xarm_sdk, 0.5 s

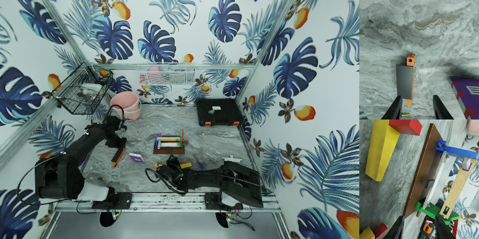R 216 -21 71, 80 18 -57, 50 30 81, 42. L 285 315 105, 9 7 -99, -15 -98 -9, 42. Camera -56 -61 808, 63 0 -78, 0 -100 0
right.set_servo_cartesian([215.8, -20.5, 71.2, 125.1, 8.6, 109.0])
right.set_gripper_position(385)
left.set_servo_cartesian([284.9, 314.9, 104.6, -174.9, -4.6, -9.1])
left.set_gripper_position(379)

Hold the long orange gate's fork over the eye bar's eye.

right.set_gripper_position(393)
left.set_servo_cartesian([274.4, 341.8, 80.7, -178.9, -1.5, -13.3])
left.set_gripper_position(446)
